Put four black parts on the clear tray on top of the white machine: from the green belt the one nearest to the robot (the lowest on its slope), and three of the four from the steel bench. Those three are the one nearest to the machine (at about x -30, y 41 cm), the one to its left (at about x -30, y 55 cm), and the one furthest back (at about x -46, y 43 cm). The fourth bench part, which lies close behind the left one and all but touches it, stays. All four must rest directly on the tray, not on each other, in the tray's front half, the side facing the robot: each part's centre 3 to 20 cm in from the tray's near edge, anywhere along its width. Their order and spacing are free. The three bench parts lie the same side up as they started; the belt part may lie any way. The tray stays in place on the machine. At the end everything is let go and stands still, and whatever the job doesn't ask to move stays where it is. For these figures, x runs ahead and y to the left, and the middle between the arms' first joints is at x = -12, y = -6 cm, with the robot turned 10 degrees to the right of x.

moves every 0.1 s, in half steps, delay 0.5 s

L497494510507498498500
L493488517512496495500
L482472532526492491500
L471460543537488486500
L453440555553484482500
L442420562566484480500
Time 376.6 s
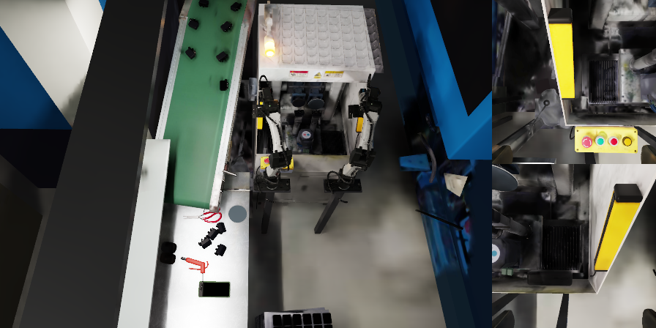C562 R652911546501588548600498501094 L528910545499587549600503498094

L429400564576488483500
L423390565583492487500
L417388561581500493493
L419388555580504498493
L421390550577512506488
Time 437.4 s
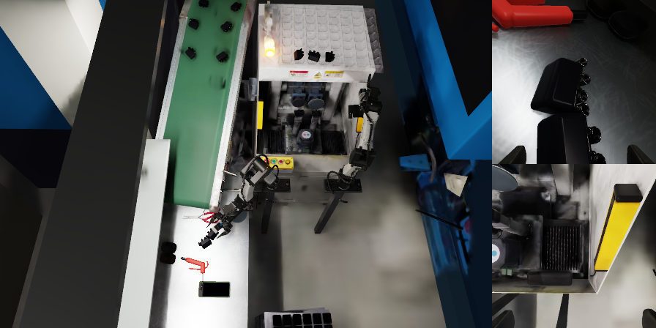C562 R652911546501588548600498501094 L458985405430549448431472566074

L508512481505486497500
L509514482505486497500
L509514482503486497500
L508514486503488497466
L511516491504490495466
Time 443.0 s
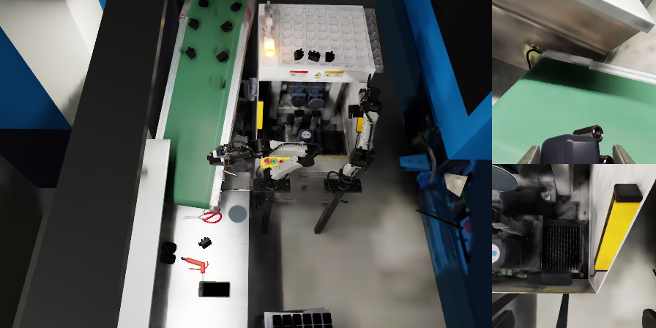C562 R652911546501588548600498501094 L462898476406533503492467594053

L550440621498548499490
L559434618499548502490
L564428615501546502490
L571426613503546505490
L573426611505546506490
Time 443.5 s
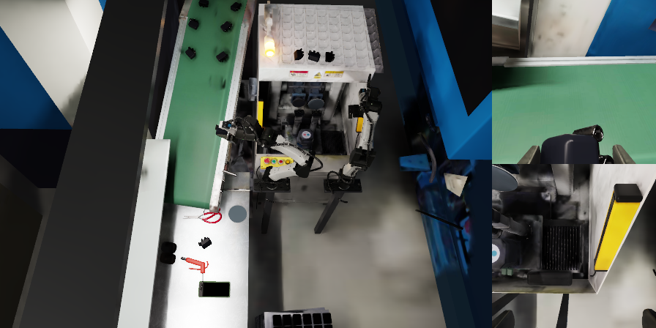C562 R652911546501588548600498501094 L472881507413528541532468589053

L579428607507544504490
L583426606507544504490
L592428604509542505490
L595432603509542505490
L602436599510540503490
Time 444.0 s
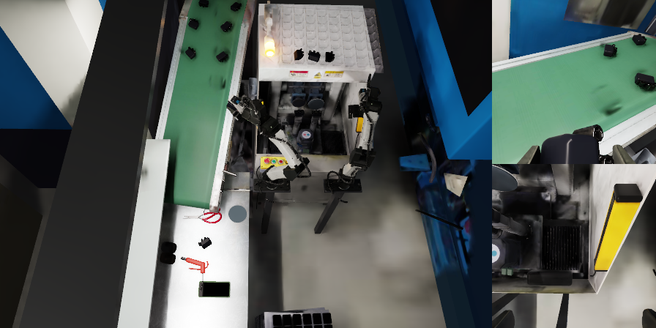C562 R652911546501588548600498501094 L488863533435519573566467568053

L605434598512540503490
L612446602510538501490
L614456607508538500490
L616472616506536500490
L614484621504532499490
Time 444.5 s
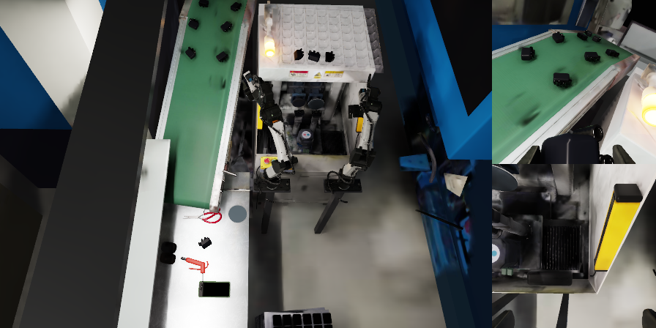C562 R652911546501588548600498501094 L510848557464509593587467537053

L606506629502526501490
L597518637502522501490
L567536632502514501490
L544544626502506499490
L520556594494502500490
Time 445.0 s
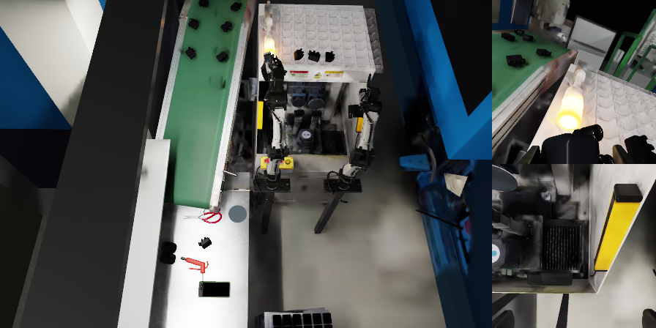C562 R652911546501588548600498501094 L537839578495503600594467506053

L509562567487500500490
L500558542484498499490
L498554527481498501490
L498554522479498500490
L498556522479498500490
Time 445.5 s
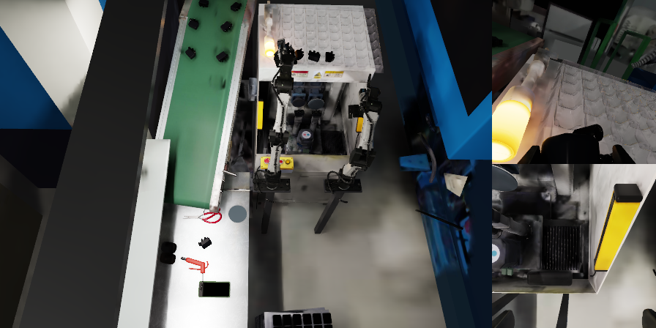C562 R652911546501588548600498501094 L552847602507505600594467495053

L498550520482498499490
L497542518485498500490
L497536518488498499490
L499534518488498499490
L499534518488498499490
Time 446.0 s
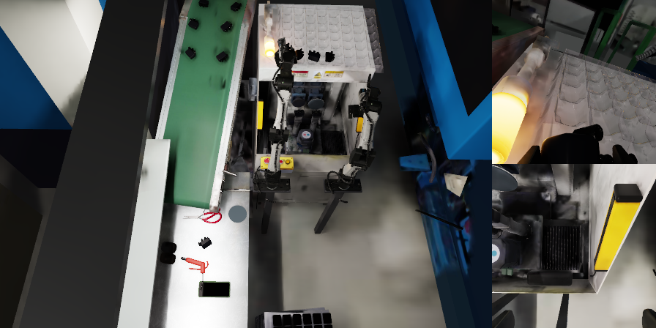C562 R652911546501588548600498501094 L553852605507511599595468497053

L499534518488498499490
L497530516490498499490
L497520510494498498490
L495504503
L496494499
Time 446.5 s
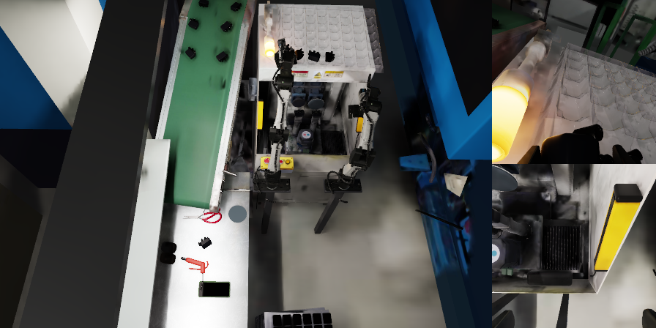C562 R652911546501588548600498501094 L553854605507513599595468498053

L496494499
L498494499
L496494499
L499494498
L499494498
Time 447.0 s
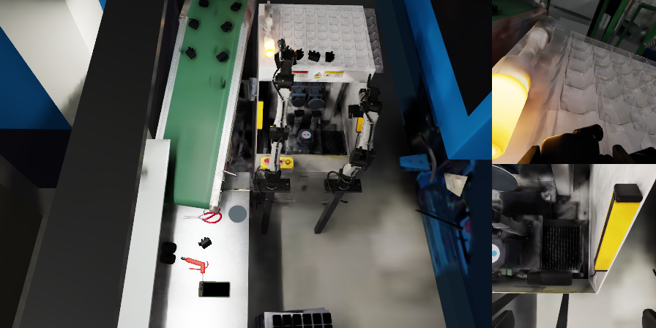C562 R652911546501588548600498501094 L553858607507518598595468499053

L501494498
L501494498
L501494498
L500496500502500501514
L499496498502500501511
L501496498500500500508
hold
L499496496
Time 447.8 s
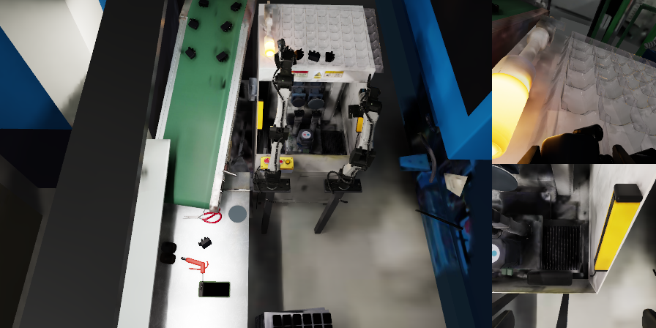C562 R652911546501588548600498501094 L553858607506518598595467500053

L499498498
L499490496502500501500
L500478494508500500500
L497468474508500500500
L495454453510500501500
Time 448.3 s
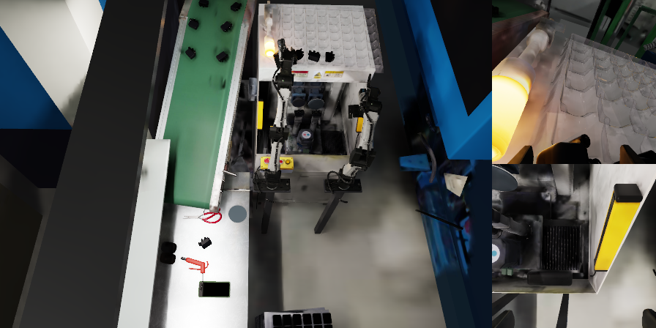C562 R652911546501588548600498501094 L553857607506517598594467500064

L492446402504500501500
L486444356498500501500
L485454345494500500500
L488468357491500502500
L496496407489502501500
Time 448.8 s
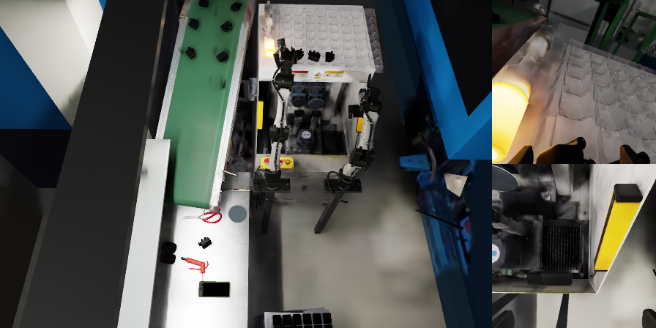C562 R652911546501588548600498501094 L553854606506514599594467499064

L502520451487502502500
L505530485487502502500
L507530498487502502500
L506524500491502502500
L504518499493502502500
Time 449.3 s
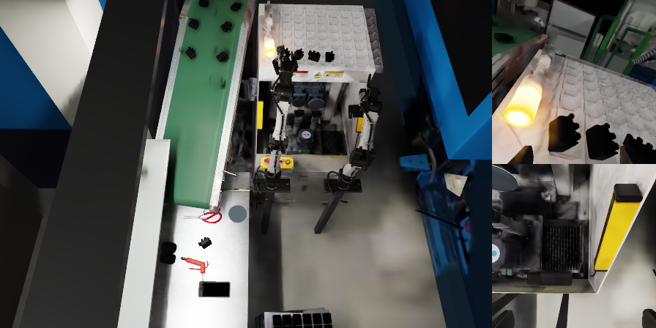C562 R652911546501588548600498501094 L549839578506508600594466497064

L504516499
L504512499
L504510499
L503504497
L503504497
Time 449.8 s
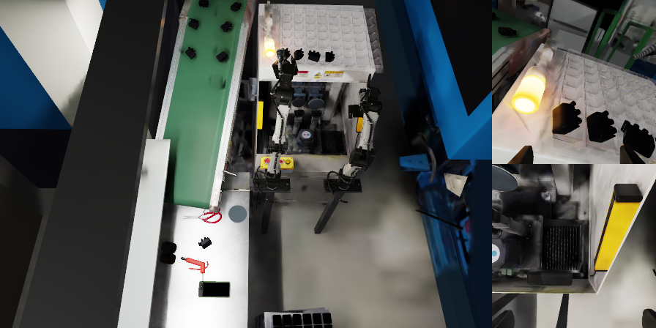C562 R652911546501588548600498501094 L549841576506512599594467498064

L501504496
L501502498
L501500498
hold
hold
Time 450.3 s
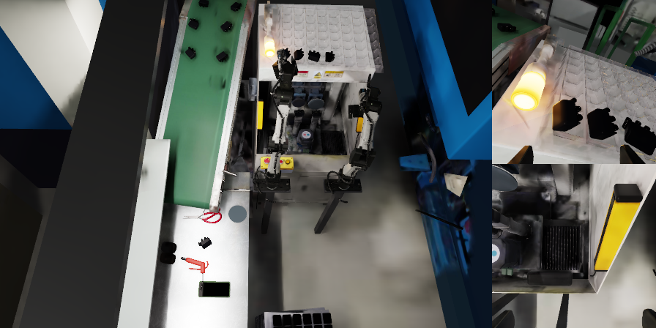C562 R652911546501588548600498501094 L550842576506513599594467499064

hold
hold
hold
hold
hold
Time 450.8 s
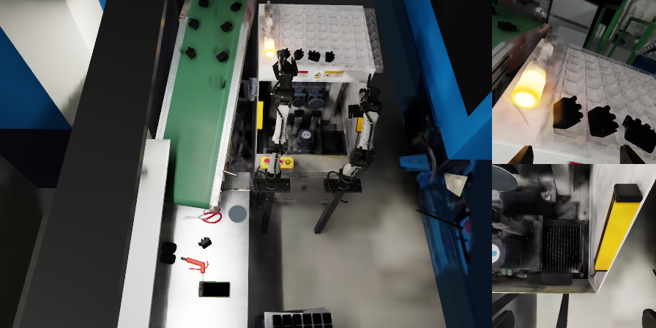C562 R652911546501588548600498501094 L550843576506514599594467499064

hold
hold
hold
hold
hold
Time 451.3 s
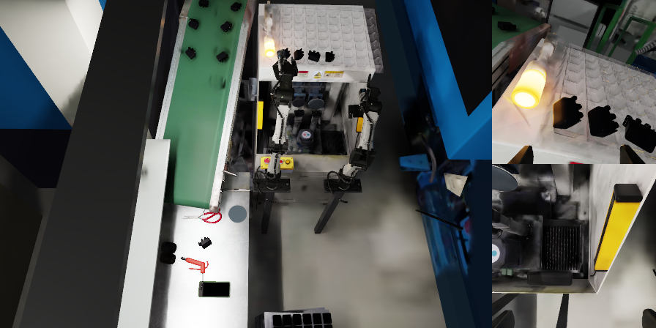C562 R652911546501588548600498501094 L550843576506514599594467499064

done
